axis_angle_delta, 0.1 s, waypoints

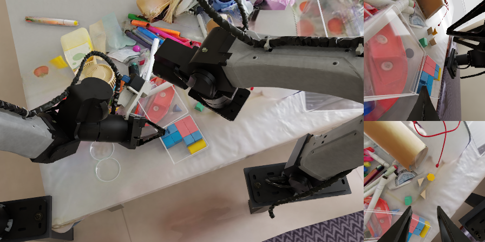R 178 -177 77, 25 -24 -94, -67 -75 1, 48. L 142 -36 33, 1 -84 -54, -51 -47 72, 0. Camera -107 -52 700, 37 -5 -93, -14 -99 0

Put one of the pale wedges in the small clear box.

right position: 0.4 0.0 -2.5; rotation: 0.09 0.43 0.90 0.6; gripper: 3.8
left position: -0.2 0.7 -1.2; rotation: 0.86 0.47 0.18 3.0
